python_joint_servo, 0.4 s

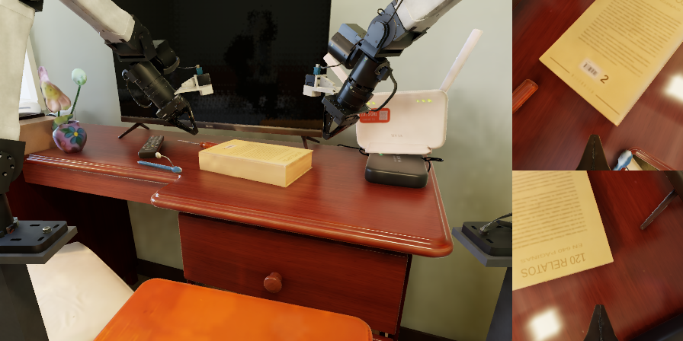R joints 37 95 61 -24 -4 -7, 320 -148 98, 38 37 -85, 70 -71 1, 0. L joints -20 111 80 -37 30 55, 382 173 96, 13 -57 -81, -98 -17 -4, 0. Camera -410 -9 273, 94 3 -34, 3 -100 -1
right.servo_j([0.640, 1.667, 1.059, -0.416, -0.065, -0.125])
right.gripper.move(0.000)
left.servo_j([-0.347, 1.944, 1.394, -0.646, 0.520, 0.956])
left.gripper.move(0.000)

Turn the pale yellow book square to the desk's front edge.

right.servo_j([0.645, 1.678, 1.077, -0.402, -0.080, -0.135])
left.servo_j([-0.351, 1.960, 1.418, -0.653, 0.562, 0.972])
